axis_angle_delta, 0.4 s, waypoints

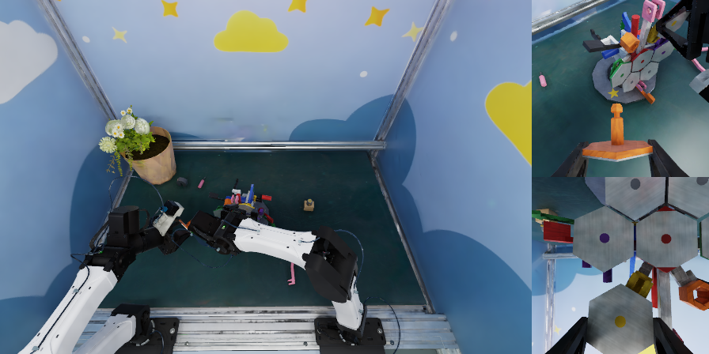R 313 6 197, 85 -24 -46, 28 96 1, 54. L 254 197 184, 60 -58 -55, -69 -72 0, 53. Camera -122 -54 889, 63 0 -77, 0 -100 0

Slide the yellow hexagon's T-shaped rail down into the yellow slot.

right position: -0.1 0.0 -0.4; rotation: -0.89 0.02 -0.45 1.1; gripper: 6.9
left position: 0.0 0.0 0.0; rotation: -0.04 0.65 0.75 0.1; gripper: 1.2
